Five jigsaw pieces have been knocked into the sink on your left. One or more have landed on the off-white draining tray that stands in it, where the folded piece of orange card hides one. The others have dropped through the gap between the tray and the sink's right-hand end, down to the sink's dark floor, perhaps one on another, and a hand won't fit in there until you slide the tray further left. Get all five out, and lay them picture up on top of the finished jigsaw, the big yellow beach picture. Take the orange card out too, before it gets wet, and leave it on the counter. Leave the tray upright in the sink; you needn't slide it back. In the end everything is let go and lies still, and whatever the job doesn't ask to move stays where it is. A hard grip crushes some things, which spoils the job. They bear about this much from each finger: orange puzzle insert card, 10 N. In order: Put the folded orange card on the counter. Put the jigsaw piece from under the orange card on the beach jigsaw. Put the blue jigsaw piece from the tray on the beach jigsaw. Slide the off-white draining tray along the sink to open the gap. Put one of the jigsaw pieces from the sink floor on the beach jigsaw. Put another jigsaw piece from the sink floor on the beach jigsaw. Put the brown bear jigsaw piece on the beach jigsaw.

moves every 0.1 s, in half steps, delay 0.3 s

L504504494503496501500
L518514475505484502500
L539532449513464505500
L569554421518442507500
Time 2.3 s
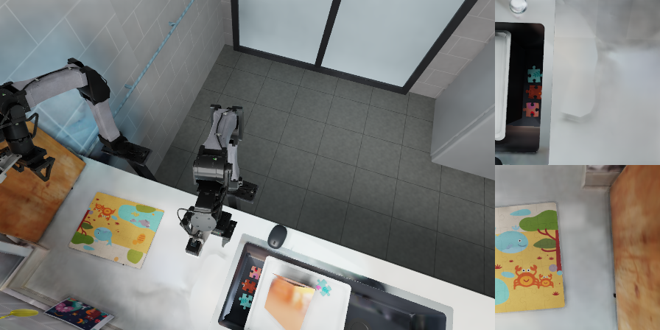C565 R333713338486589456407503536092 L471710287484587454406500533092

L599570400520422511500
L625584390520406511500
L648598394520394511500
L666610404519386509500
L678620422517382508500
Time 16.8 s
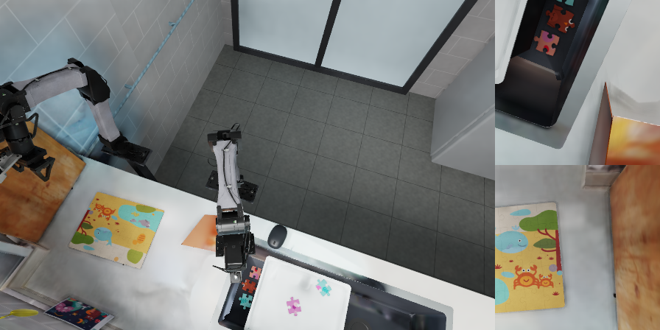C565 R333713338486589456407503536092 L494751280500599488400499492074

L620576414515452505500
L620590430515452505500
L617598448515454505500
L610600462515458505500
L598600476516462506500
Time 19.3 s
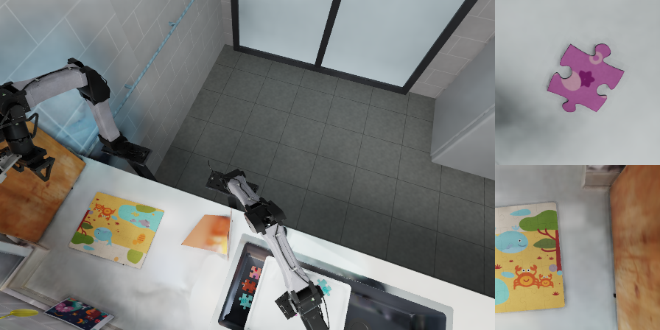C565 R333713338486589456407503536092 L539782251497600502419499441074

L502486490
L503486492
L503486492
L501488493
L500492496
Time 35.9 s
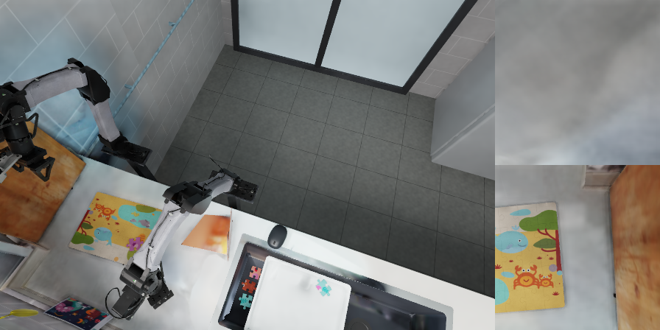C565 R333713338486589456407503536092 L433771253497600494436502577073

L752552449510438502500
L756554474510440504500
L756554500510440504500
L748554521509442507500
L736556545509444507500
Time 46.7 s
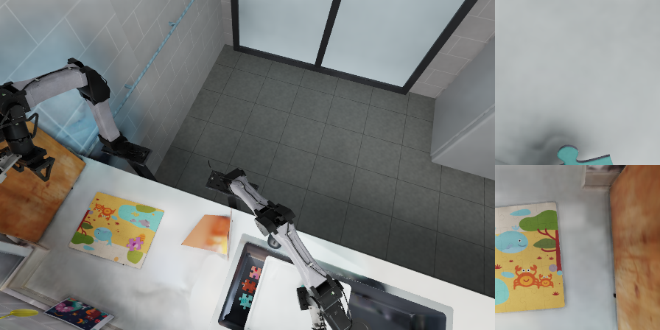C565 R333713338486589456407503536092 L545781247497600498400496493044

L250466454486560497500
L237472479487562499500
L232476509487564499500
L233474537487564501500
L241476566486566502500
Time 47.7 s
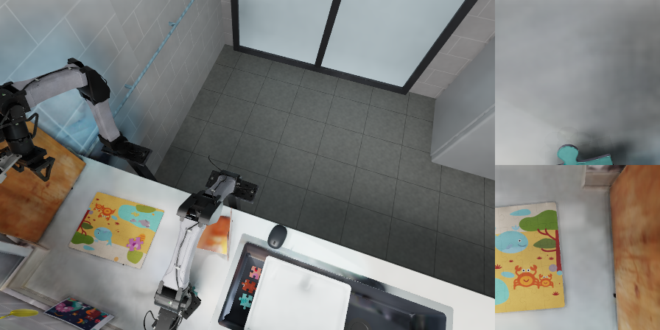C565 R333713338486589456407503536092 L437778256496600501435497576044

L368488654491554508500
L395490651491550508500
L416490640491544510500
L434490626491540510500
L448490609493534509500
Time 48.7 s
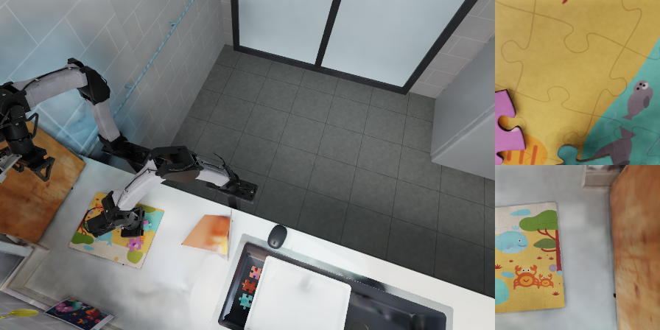C565 R333713338486589456407503536092 L396779316497600503499497600044

L493488499495500509500
L493488499497500508500
L493488499497500508500
L493488499497500508500
L496490500497500508500
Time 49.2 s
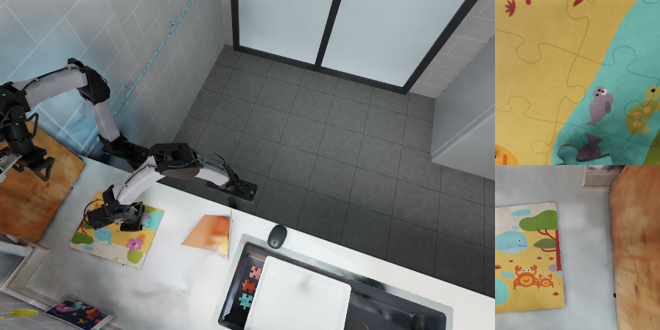C565 R333713338486589456407503536092 L395779318496600503501497600044

L496494500
hold
hold
hold
hold
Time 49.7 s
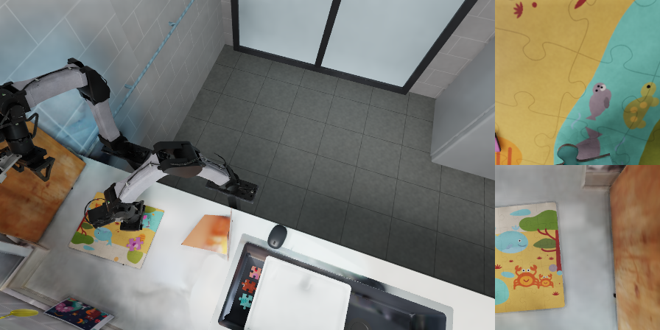C565 R333713338486589456407503536092 L395777318493600501501499600044

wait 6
L503514501
L503524501
L502534499
L497536499
L495530498
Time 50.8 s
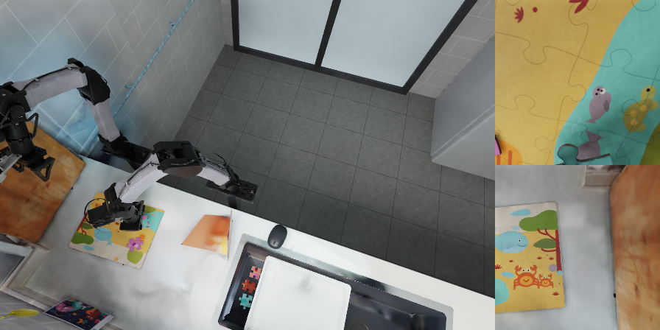C565 R333713338486589456407503536092 L395778318493600501501499600044

L497524497
L497520499501500497518
L500520500500500496518
L503520501502500495511
L503520501
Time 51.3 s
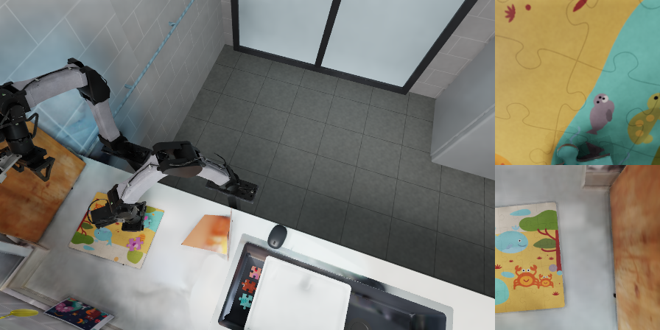C565 R333713338486589456407503536092 L394780318491600500501500600050

L504518498
L502510499
L499470498500498500511
L499434498500498500511
L496436495498498501506
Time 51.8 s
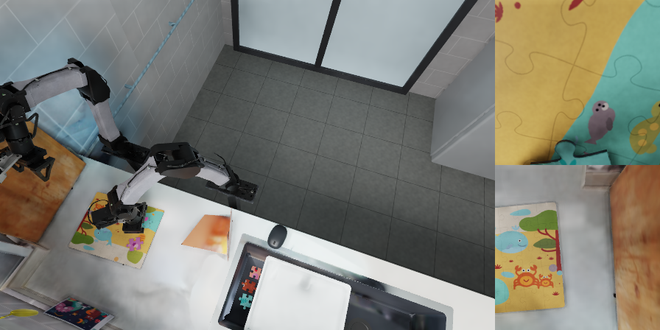C565 R333713338486589456407503536092 L395783318493600501501499600061

L498444496
L509462501
L512466502
L507466501
L504466500
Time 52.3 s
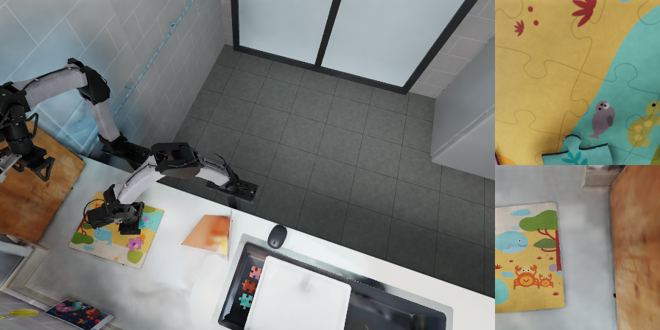C565 R333713338486589456407503536092 L393779318493600501501499600072

L501468497
L498470496
L498482496
L501496497
L501504497
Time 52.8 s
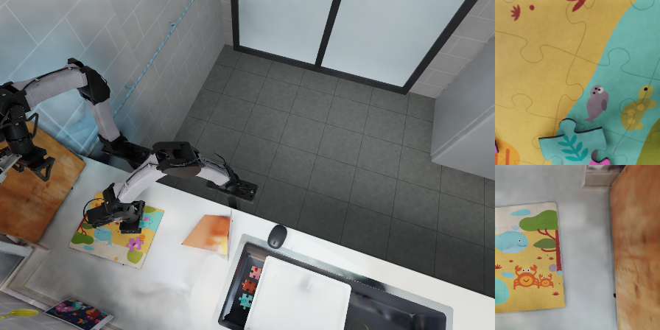C565 R333713338486589456407503536092 L394776318493600501501499600072

L501504497
L499504498
L499504498
L499504498
L499504498
L499504498
L499504498
L499504498
L502504495500498500500
L507506482500490500500
L517506463499476498500
L529508440497460499500
L545510416497442497500
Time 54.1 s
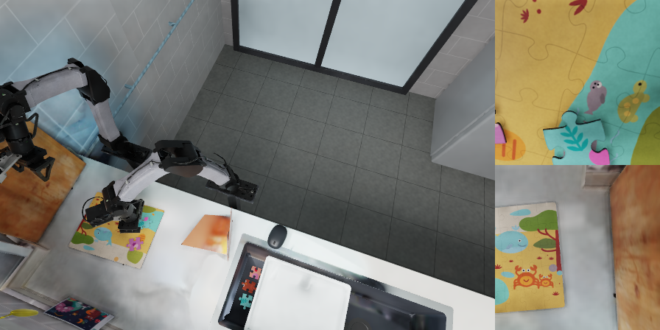C565 R333713338486589456407503536092 L394774318493600501500499600072

L559512399495426498500
L572514389493414499500
L586518381492404497500
L603520378490396498500
L618522378490388498500
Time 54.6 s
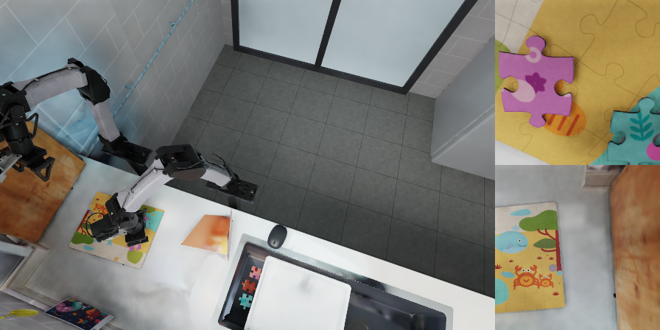C565 R333713338486589456407503536092 L403774303494600497465500594072

L633526383488382497500
L647526390488376497500
L659526398486374497500
L668524409486372497500
L673524422483372496500
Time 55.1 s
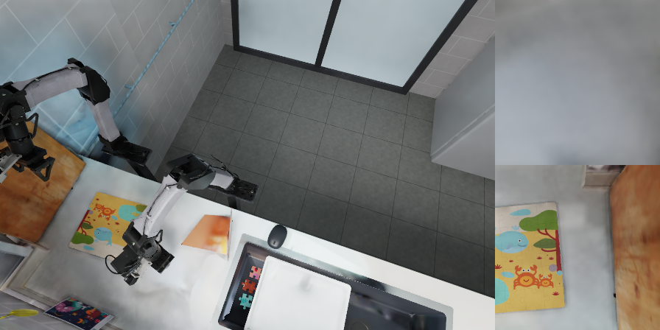C565 R333713338486589456407503536092 L427775278500599490412505548072

L673522437483376496500
L673524453482380494500
L669522468482384494500
L663522481482390493500
L650520491483398492500
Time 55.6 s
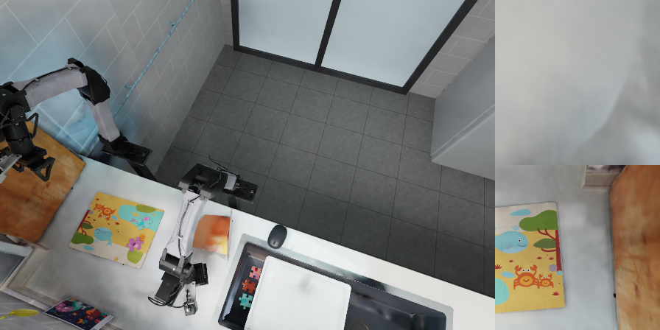C565 R333713338486589456407503536092 L461776262511598486405507468072

L636520499483408492500
L620518506485420491500
L602520511488434492500
L579518512491448493500
L555516511495464493500
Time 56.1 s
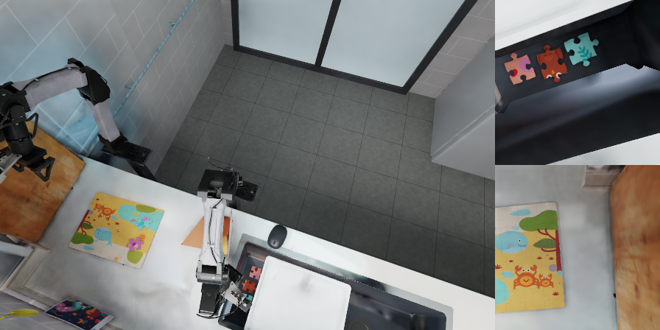C565 R333713338486589456407503536092 L490777259522597488443503418072

L532516508497480493500
L520516507499490494500
L516516506499494494500
L517516508500496496500
L517516508502496495500
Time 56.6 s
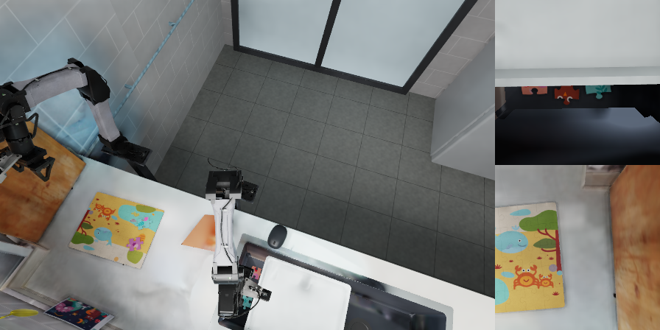C565 R333713338486589456407503536092 L499777260525596489462500407072

L515516509502496495500
L514514507502498495500
L510512504
L505508502
L503504501
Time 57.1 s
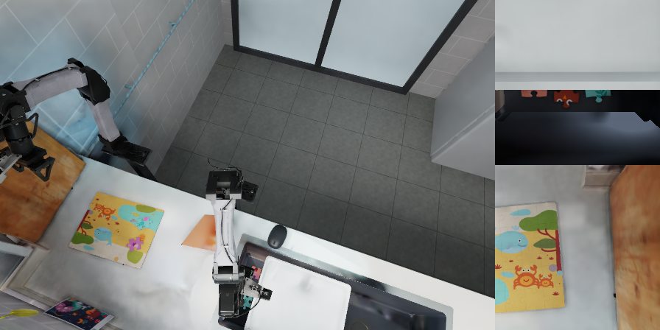C565 R333713338486589456407503536092 L500778261527596489464500407072

L501504502
L499506503
L499504503
L499504503
L499504503
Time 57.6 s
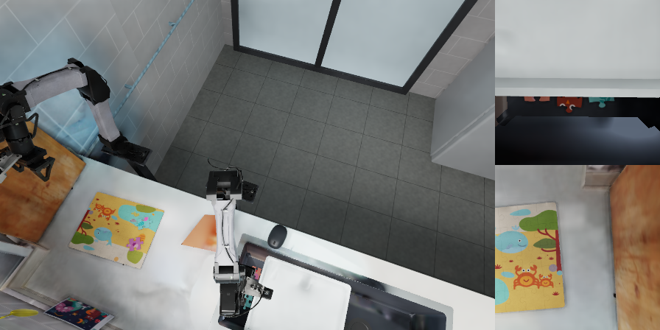C565 R333713338486589456407503536092 L501779261528595490464500407072

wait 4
L503514497
L509546492
L519586488
L525614487
L526614485
L518582481492504501500
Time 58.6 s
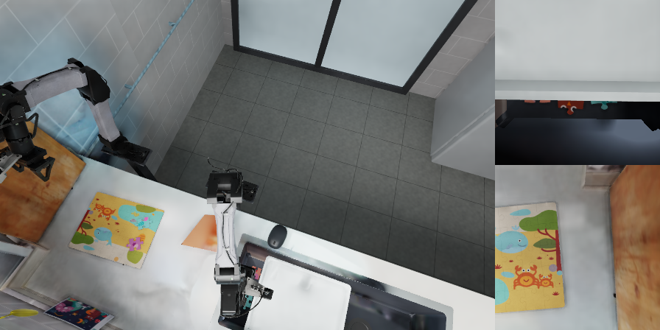C565 R333713338486589456407503536092 L502785261528596491465502406072

L509536475487506501500
L501504471487506501500
L498492475489504500500
L497492484494504501500
L497492488
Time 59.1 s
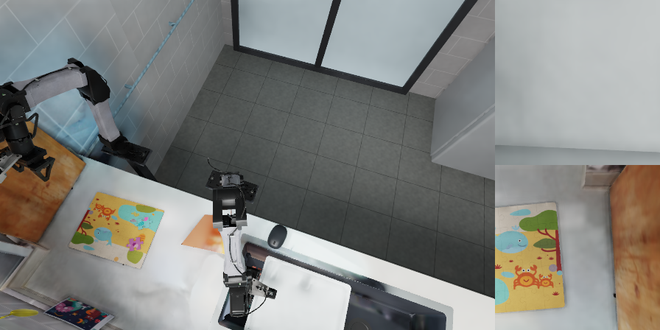C565 R333713338486589456407503536092 L506802261528596492465503407072

L496494491
L497494493
L498494494
L498494494
L498494494
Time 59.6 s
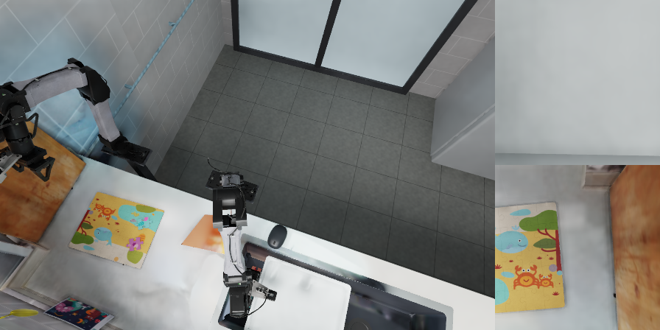C565 R333713338486589456407503536092 L506802260529595491464502407072

L498494494
L498494494
L498494494
L498494494
L498494494
L498494494
L505498491496500495500
L515502489493500490500
L527508486491500484500
L536514487491500480500
L548524490495498478500
L560532494499498477500
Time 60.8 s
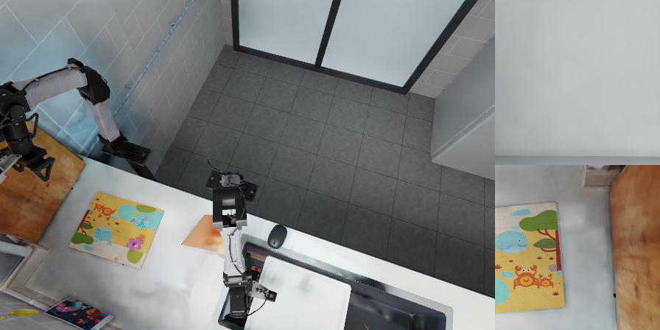C565 R333713338486589456407503536092 L507802258529595488463499407072

L580532490500498480500
L600528486504496483500
L612518477503496486500
L613508465501498487500
L602508470502500488500
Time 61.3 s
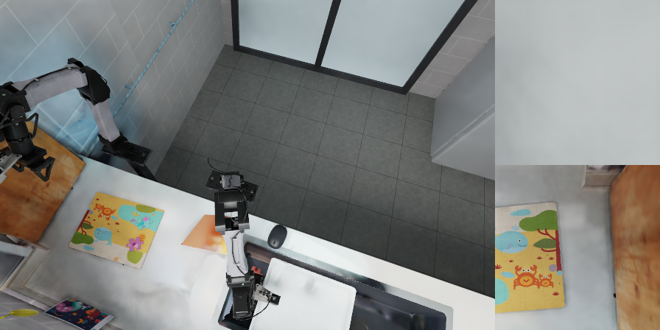C565 R333713338486589456407503536092 L514805256534593485462499407072

L586512477502502490500
L569516484506502493500
L545520494507502495500
L538520497507500495500
L534522503507500497500
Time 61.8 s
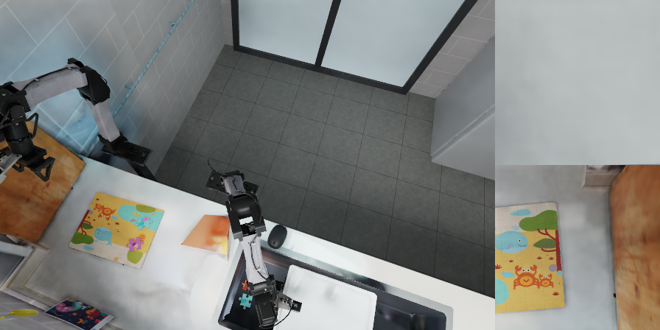C565 R333713338486589456407503536092 L532803249538591483463498407072

L536522502507500497500
L536522502507498497500
L535522505508498499500
L530522505508498499500
L529522507508498499500
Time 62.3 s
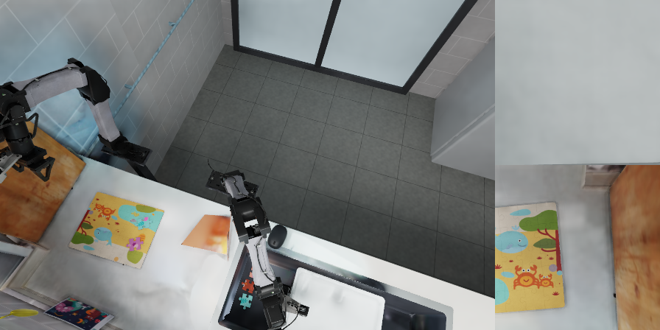C565 R333713338486589456407503536092 L537803246539590482462498407072

L527524508508498499500
L522524510508498499500
L518524512506498499500
L514524513506498499500
L512524512507498501500
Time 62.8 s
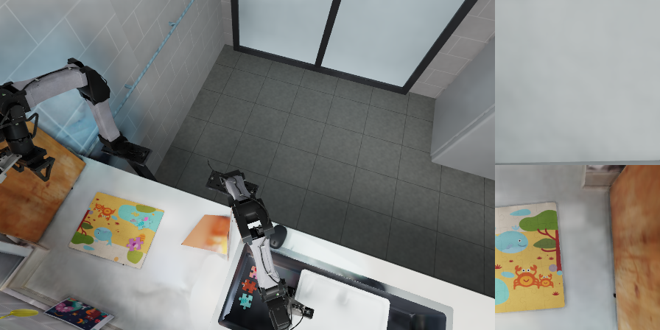C565 R333713338486589456407503536092 L540803244539590482462498407072

L512524512506498499500
L512524512506498499500
L509522511506498499500
L508514508
L505504502
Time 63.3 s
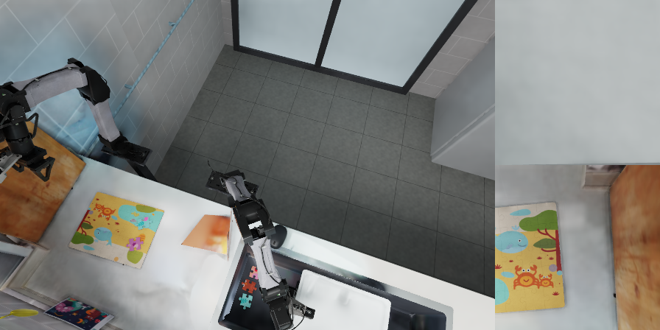C565 R333713338486589456407503536092 L541805245539590483462499407072

hold
L502496499
L502496499
L502496499
hold
hold
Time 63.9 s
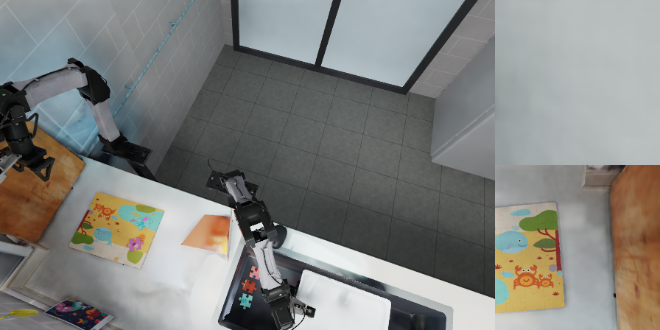C565 R333713338486589456407503536092 L542806246539591485462500407072

L492492512505512502500
L482486523510528504500
L471482534516540506500
L464474543517548510500
L459460537514552513500
L457452531511554515500
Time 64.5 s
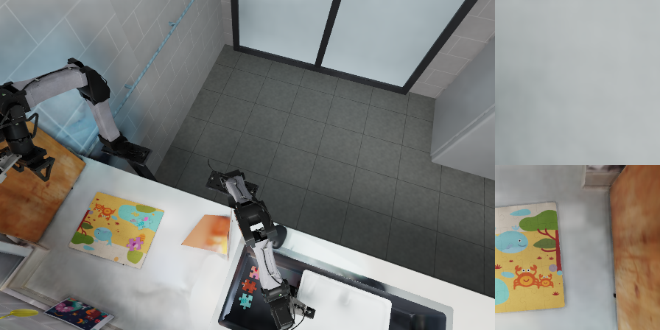C565 R333713338486589456407503536092 L541808249538591487455506411072

L453456533511554517500
L450464541514556518500
L447468544517556519500
L446470547518556521500
L445468545518556521500
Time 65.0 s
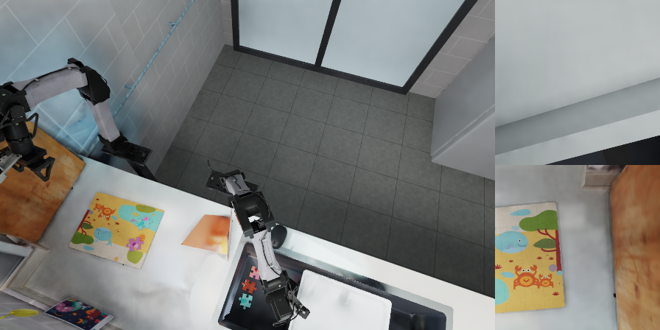C565 R333713338486589456407503536092 L537802254532594486432512428072

L444466548518556521500
L443468550518556521500
L442468553518556521500
L440468554518556521500
L440468554518554523500
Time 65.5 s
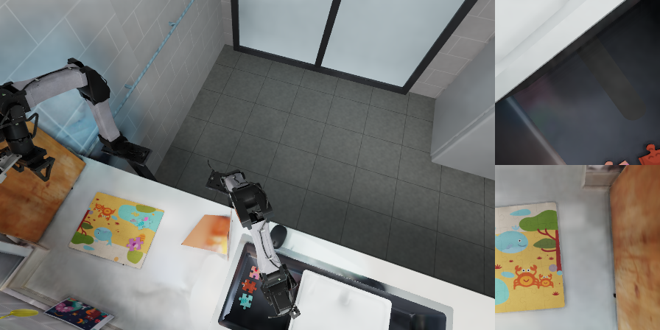C565 R333713338486589456407503536092 L532798260523597489413516454072

L438470554518554523500
L437470555518554523500
L435470558520556522500
L434470559521556524500
L435470556519552524500
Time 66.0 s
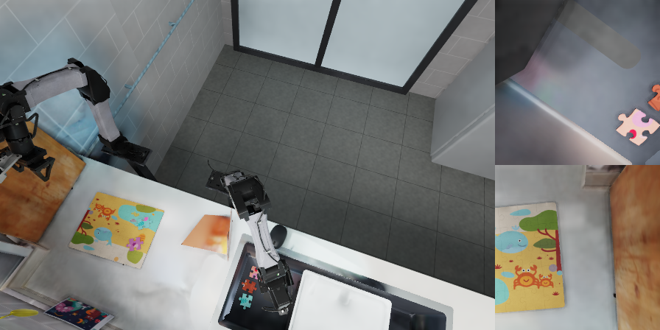C565 R333713338486589456407503536092 L527794266516599496402515484072

L436474553518548523500
L438476548516542522500
L443480539510530519500
L446482536509526520500
L448482535508522518500
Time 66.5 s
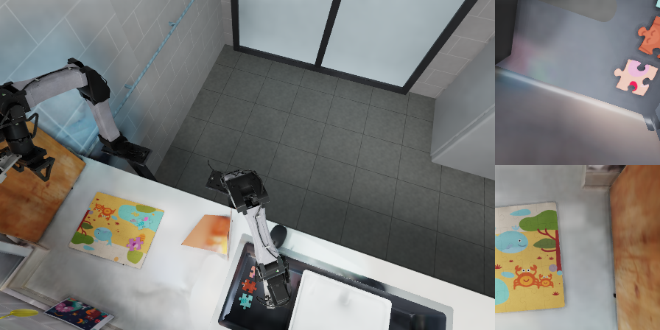C565 R333713338486589456407503536092 L522791272511599504401511512072

L448480535508524518500
L446480536508524518500
L446480536509524520500
L449482534508518518500
L452486531505514517500
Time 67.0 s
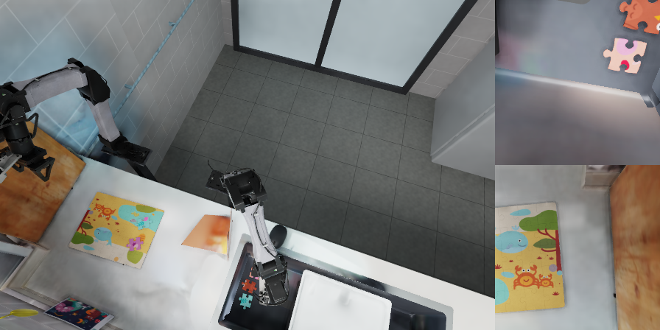C565 R333713338486589456407503536092 L520790275510599507403508525072

L454486526505510517500
L457486522503506516500
L459486522503506516500
L458486520502504514500
L464488517502504514500
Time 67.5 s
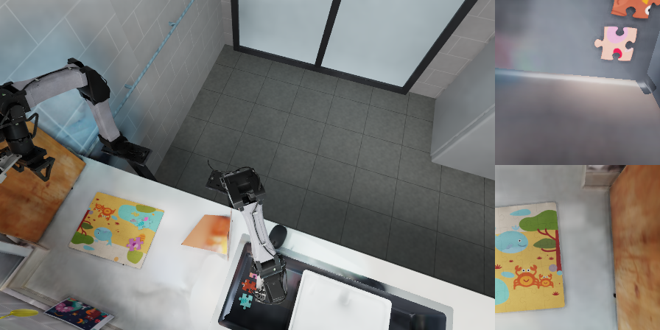C565 R333713338486589456407503536092 L519789277509599509405505531072

L473494514500502511500
L486500508501500508500
L493504505
hold
hold
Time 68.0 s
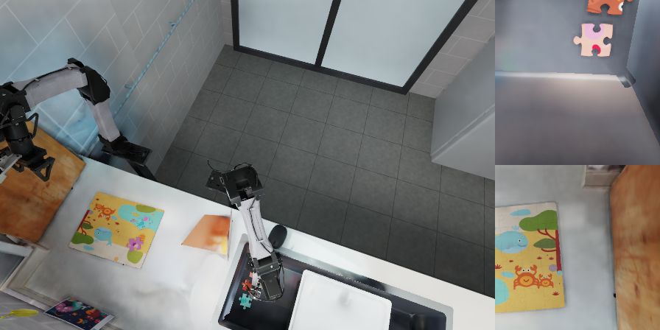C565 R333713338486589456407503536092 L514787279503600510406499533072

L504502498
L504502498
L504502498
L504502498
L504502498
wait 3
L499532498
L497562497499502498500
L495580498
L492598497
L493596490497504497500
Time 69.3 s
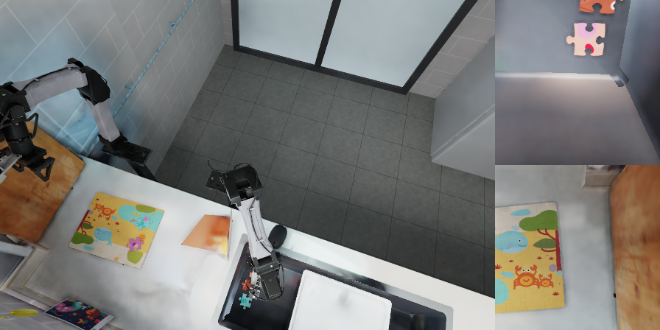C565 R333713338486589456407503536092 L513789279501600510406498533072

L497590484494502496500
L499566483494502496500
L502558484494500496500
L501552487494500496500
L499554494
